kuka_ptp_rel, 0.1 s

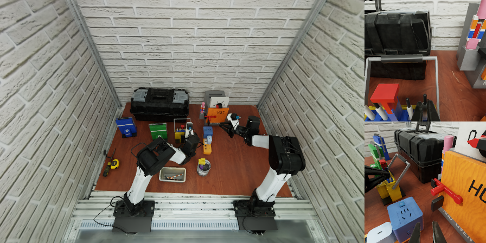R joints -3 106 52 30 -58 -23, 442 -187 145, 53 82 -23, 84 -54 1, 13. L joints -47 122 57 50 -48 -10, 432 25 107, 98 4 -18, 4 -100 -2, 5. Camera -117 68 885, 62 0 -78, 0 -100 1

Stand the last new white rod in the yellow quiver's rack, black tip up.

R: GRIP(12.6)
L: PTP_REL {A1 0.00, A2 0.20, A3 -0.10, A4 0.29, A5 -0.01, A6 0.01}
L: GRIP(0.0)
